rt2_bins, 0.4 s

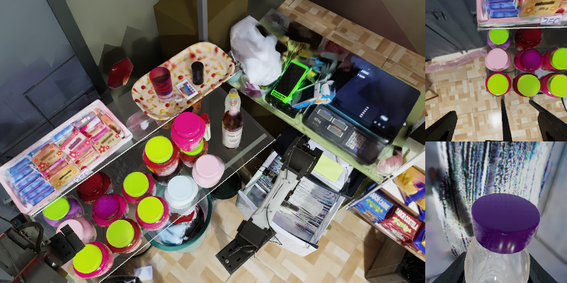R 73 -529 -107, 1 -41 -91, 21 -89 40, 60. L 276 236 407, 49 1 -87, 1 -100 -1, 92. Camera -69 16 1231, 35 -29 -89, -64 -77 0

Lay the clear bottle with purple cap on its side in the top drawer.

0 130 122 90 118 135 125 202 128 128 128 128 128 128 0
